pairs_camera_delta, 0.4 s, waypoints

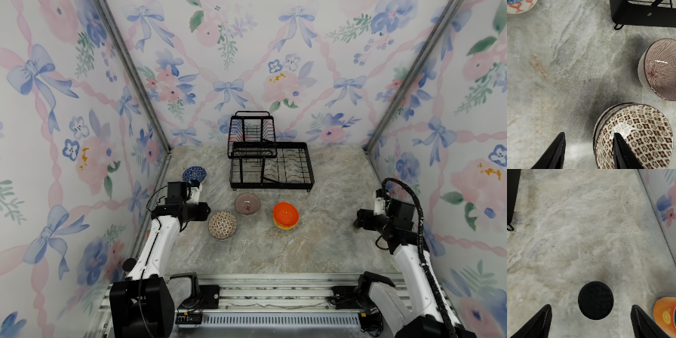R 447 177 815, 10 -8 99, 99 10 -10, 72. L -199 165 835, 24 14 96, 97 -3 -24, 39. Camera 882, 0 -63 -78

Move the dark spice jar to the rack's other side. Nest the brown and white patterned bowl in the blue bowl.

R: position x=-3 y=+1 z=-1 rotation rx=-0.4 ry=-1.3 rz=-0.5 grip=-1 | L: position x=+12 y=+22 z=-9 rotation rx=-1.4 ry=+0.2 rz=+1.0 grip=+1
